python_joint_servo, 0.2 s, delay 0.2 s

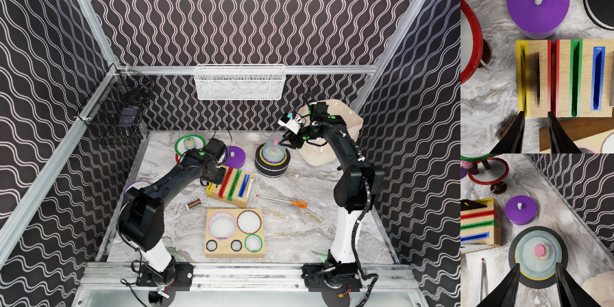R joints 5 120 118 -58 -37 -47, 493 -168 204, 35 62 -70, 87 -49 0, 45. L joints -28 96 78 -52 -3 -10, 341 129 131, 33 -10 -94, -31 -95 0, 29. Camera -130 56 870, 63 1 -77, 1 -100 -1
right.servo_j([0.086, 2.102, 2.051, -1.014, -0.641, -0.827])
right.gripper.move(0.045)
left.servo_j([-0.492, 1.679, 1.369, -0.905, -0.053, -0.174])
left.gripper.move(0.029)

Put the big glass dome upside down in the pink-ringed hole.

right.servo_j([0.119, 2.152, 2.030, -0.929, -0.615, -0.788])
right.gripper.move(0.046)
left.gripper.move(0.030)
